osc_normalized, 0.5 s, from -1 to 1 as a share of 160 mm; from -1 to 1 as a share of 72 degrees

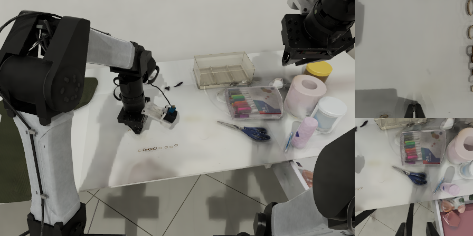R 273 -239 294, 43 2 -90, 2 -100 -2, 23. L 328 104 15, -5 3 -100, -99 15 5, 5. Camera -130 -22 560, 68 1 -73, 1 -100 -1

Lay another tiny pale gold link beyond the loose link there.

[0.000, 0.000, 0.000, 0.000, 0.000, 0.000, 0.49, -0.302, 0.012, 0.005, -0.014, -0.037, 0.192, 0.97]
